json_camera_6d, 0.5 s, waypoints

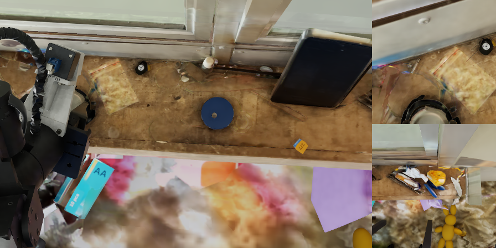R 378 39 409, 2 -36 93, 100 8 1, 93. L -144 -22 695, 19 -48 86, 94 35 -1, 33. Camera 726, 1 -11 -99
{"right": {"position": [0.378, 0.039, 0.409], "rotation": [0.074, -0.930, -0.360, 0.997, 0.076, 0.008], "gripper": 0.093}, "left": {"position": [-0.144, -0.022, 0.695], "rotation": [0.298, -0.803, -0.516, 0.936, 0.353, -0.009], "gripper": 0.033}}

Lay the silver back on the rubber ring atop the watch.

{"right": {"position": [0.378, 0.039, 0.409], "rotation": [0.074, -0.930, -0.360, 0.997, 0.076, 0.008], "gripper": 0.093}, "left": {"position": [-0.147, -0.022, 0.701], "rotation": [0.297, -0.804, -0.515, 0.936, 0.351, -0.008], "gripper": 0.028}}
